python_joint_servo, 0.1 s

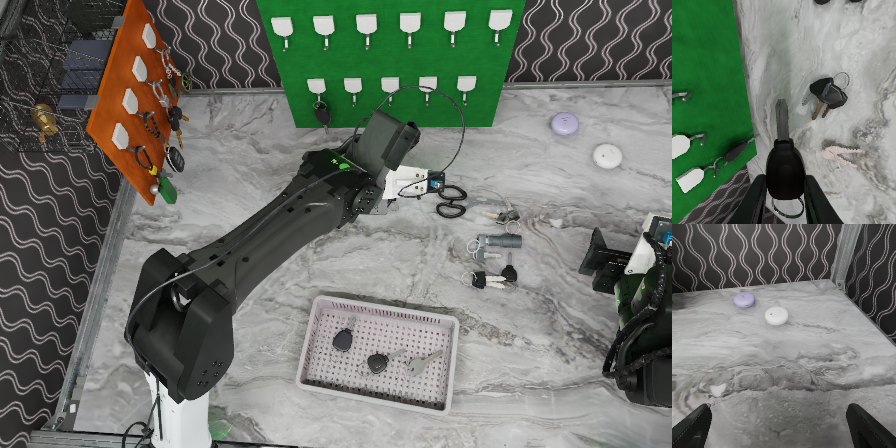R joints -2 90 14 57 6 5, 364 -343 88, 93 -16 -33, -18 -98 -4, 90. L joints -37 116 97 -39 -21 62, 450 59 145, 61 2 -79, -79 3 -61, 25. Camera -3 -1 868, 44 13 -89, 7 -99 -11
right.servo_j([-0.040, 1.567, 0.243, 0.992, 0.110, 0.083])
right.gripper.move(0.090)
left.servo_j([-0.640, 2.019, 1.691, -0.678, -0.364, 1.087])
left.gripper.move(0.025)

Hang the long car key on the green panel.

left.servo_j([-0.622, 1.972, 1.673, -0.509, -0.467, 1.516])
left.gripper.move(0.021)
